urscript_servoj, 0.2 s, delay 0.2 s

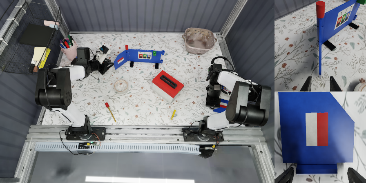R joints -10 81 41 -53 18 98, 180 -387 25, -10 -28 -95, -96 29 1, 79. L joints 0 93 45 7 40 28, 395 198 99, 58 -63 -51, -73 -68 0, 26. Camera -196 23 840, 47 2 -88, 1 -100 -1
servoj([-0.1679, 1.4145, 0.7073, -0.9191, 0.3108, 1.7032]) # right
rq_move(33) # right
servoj([0.0003, 1.6227, 0.7850, 0.1216, 0.6910, 0.4960]) # left
rq_move(183) # left

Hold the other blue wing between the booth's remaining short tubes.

servoj([-0.1801, 1.4216, 0.6983, -0.8718, 0.3082, 1.6736]) # right
rq_move(31) # right
rq_move(182) # left
